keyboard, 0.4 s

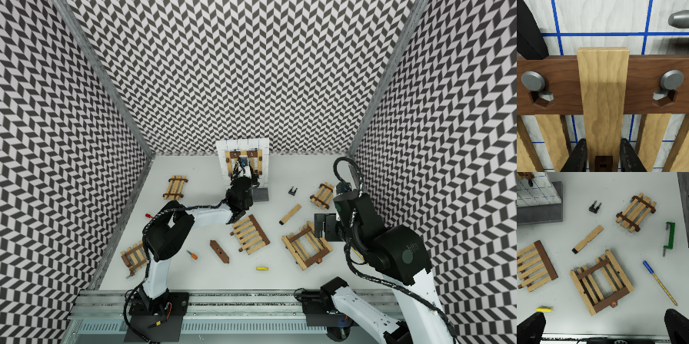R 210 561 277, -2 77 64, 100 2 1, 92. L -66 668 589, -7 2 100, 100 1 7, 24. Camera 887, -1 77 63, 100 1 0

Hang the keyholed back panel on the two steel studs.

L> d1 r2 s1 l1 z15
